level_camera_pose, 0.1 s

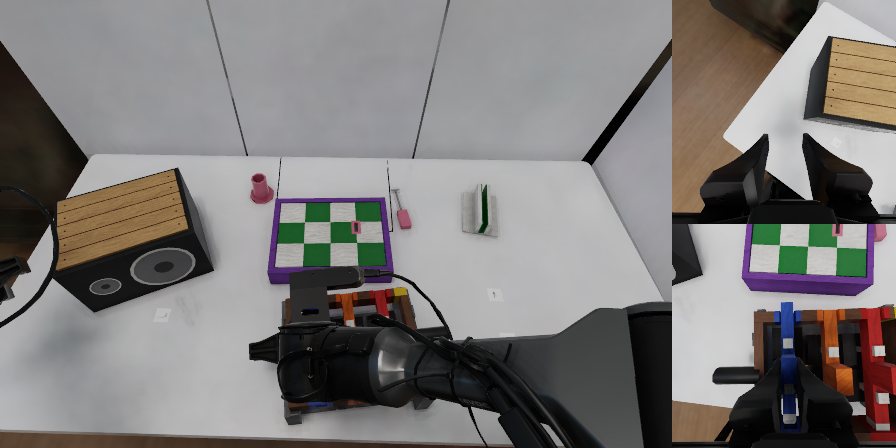R -33 550 206, -4 91 41, 99 0 10, 16. L -464 456 225, -25 89 39, 84 0 54, 43. Camera 637, 0 79 61, 100 0 0
R492637301496591541599500510016 L384614306475589539584500554043

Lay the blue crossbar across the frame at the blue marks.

R492637300497591541599499510000 L384614306475589539584499554044
